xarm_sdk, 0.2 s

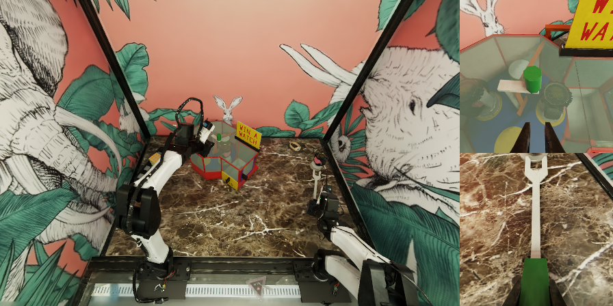R 268 -358 49, 71 -25 -66, -35 -94 -1, 24. L 476 145 232, 65 -52 -55, -62 -78 0, 14. Camera -122 58 874, 65 0 -76, 1 -100 1
right.set_servo_cartesian([268.0, -358.0, 49.3, -179.3, -48.6, -20.7])
right.set_gripper_position(220)
left.set_servo_cartesian([475.6, 144.6, 231.9, 180.0, -57.0, -38.6])
left.set_gripper_position(125)

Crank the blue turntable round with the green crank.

right.set_servo_cartesian([267.9, -358.0, 49.2, -179.4, -48.6, -20.7])
right.set_gripper_position(0)
left.set_servo_cartesian([478.0, 143.4, 246.0, 180.1, -59.9, -39.3])
left.set_gripper_position(121)
